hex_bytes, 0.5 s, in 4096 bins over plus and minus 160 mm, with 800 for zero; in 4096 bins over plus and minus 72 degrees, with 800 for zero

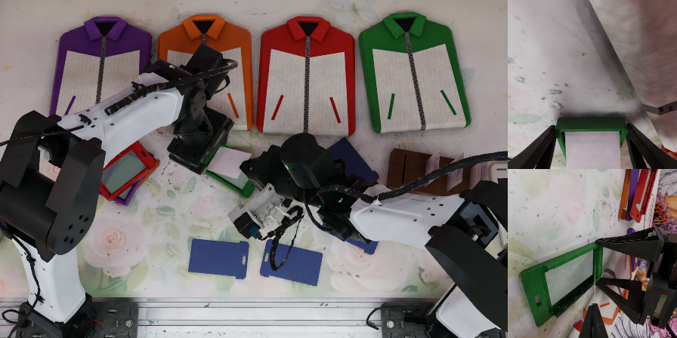R -23 815 263, -70 58 41, -50 -81 30, 0. L -91 853 300, 18 98 -10, 51 0 86, 66. Camera 872, -1 95 30, 100 1 0

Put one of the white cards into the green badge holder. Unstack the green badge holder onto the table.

7FD7FF7FF8007FA7FCD8C80E8047FA7FF800800647
